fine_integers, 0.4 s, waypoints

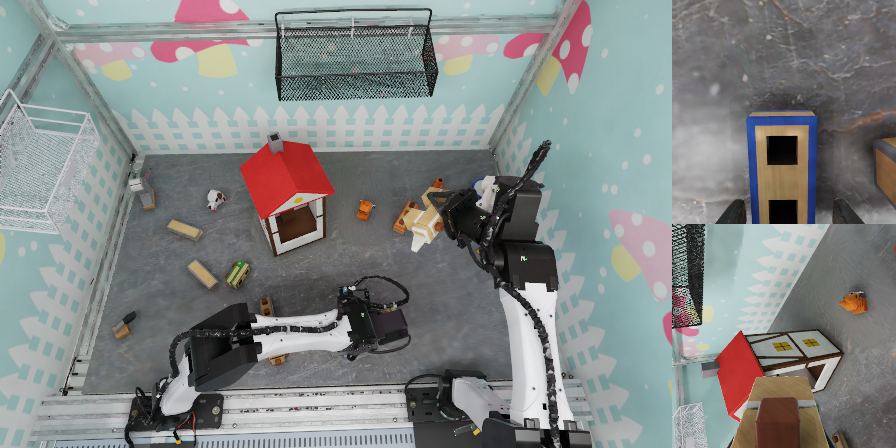R 323 -246 336, 75 44 -49, -32 -41 -85, 31. L 145 -83 28, 24 2 -97, 12 -99 1, 49. Camera -105 -27 986, 51 -3 -86, -3 -100 2
32269,-24607,33627,-19827,8896,-7404,3090,14515,-8299,2806,-31067,-1833,-3863,4871

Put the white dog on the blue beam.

32269,-24607,33618,-19833,8900,-7392,0,14618,-8189,2801,-31048,-1804,-3854,692
